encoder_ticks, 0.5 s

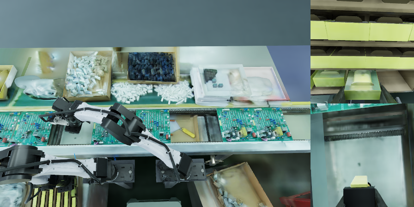R joints 64 146 118 -39 -11 -19, 218 374 0, -2 44 -90, 100 -6 -5, 29. L joints 95 128 35 3 2 -5, -15 392 -153, 3 0 -100, 98 17 3, 43. Camera -118 -26 872, 48 -2 -88, -2 -100 1
2776,3705,3388,1602,1920,1832,29,3124,3507,2452,2078,2074,1993,43

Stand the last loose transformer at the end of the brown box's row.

2609,3496,3300,1529,1754,2091,0,3111,3569,2463,2123,2056,1986,0
